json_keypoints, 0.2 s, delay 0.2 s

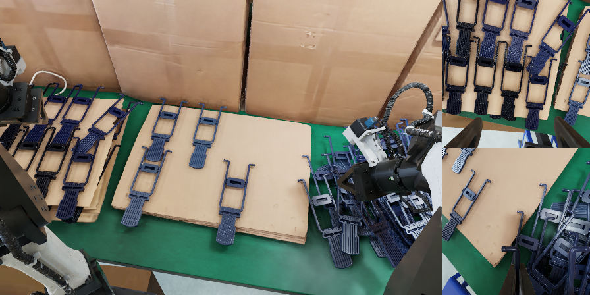R 283 -220 134, 30 52 -80, 55 -78 -30, 5. L 261 422 230, 32 7 -94, 23 -97 1, 76. Camera -111 -32 728, 59 10 -80, 16 -99 0
{"right": {"points": [247.2, -281.9, 229.9, 276.6, -210.4, 137.4, 290.1, -229.7, 130.0]}, "left": {"points": [222.4, 413.6, 343.0, 272.3, 374.7, 230.2, 250.2, 468.4, 229.3]}}

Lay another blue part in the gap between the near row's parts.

{"right": {"points": [244.0, -280.0, 244.2, 275.5, -209.9, 151.4, 286.5, -225.5, 145.5]}, "left": {"points": [222.5, 413.6, 342.8, 272.4, 374.6, 230.1, 250.4, 468.5, 229.1]}}
